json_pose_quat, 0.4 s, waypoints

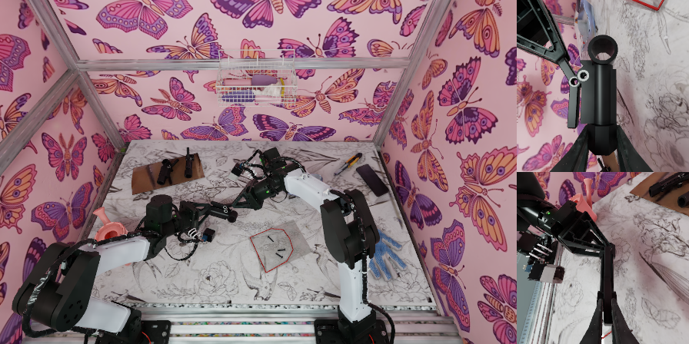R 350 24 134, -12 83 -54, 88 -16 -44, 8. L 347 125 100, 64 -63 -45, -41 22 -89, 30. Camera -116 -51 884, 62 0 -78, 0 -100 -1
{"right": {"position": [0.350, 0.024, 0.134], "rotation": [0.433, -0.734, -0.483, -0.202], "gripper": 0.008}, "left": {"position": [0.347, 0.125, 0.100], "rotation": [0.171, -0.380, 0.762, -0.495], "gripper": 0.030}}

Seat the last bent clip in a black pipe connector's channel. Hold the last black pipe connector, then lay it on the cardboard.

{"right": {"position": [0.346, 0.022, 0.123], "rotation": [0.430, -0.740, -0.481, -0.191], "gripper": 0.000}, "left": {"rotation": [0.172, -0.381, 0.762, -0.495], "gripper": 0.000}}
